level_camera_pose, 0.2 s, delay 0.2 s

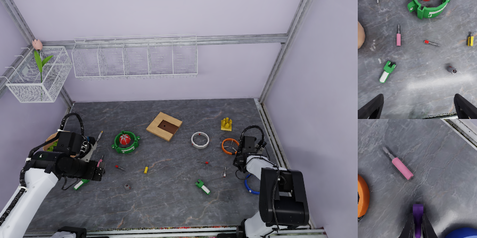R 325 869 434, 36 85 39, 72 1 -69, 13. L -337 727 334, 5 94 33, 99 0 -14, 93. Camera 888, 0 78 63, 100 1 0
R581717358536585539572501431013 L416682333505594533599500486093

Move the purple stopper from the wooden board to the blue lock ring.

R581718359536585538573500431028
